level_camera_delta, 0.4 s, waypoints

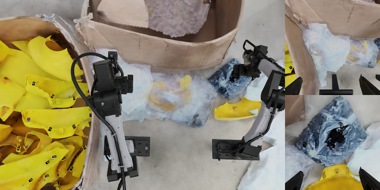R 560 1323 348, -2 100 5, 100 2 -4, 92. L -103 886 213, 3 88 48, 100 -1 -3, 92. Camera 1504, 0 99 17, 100 0 0

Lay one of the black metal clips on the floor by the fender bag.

R495562476492499499500
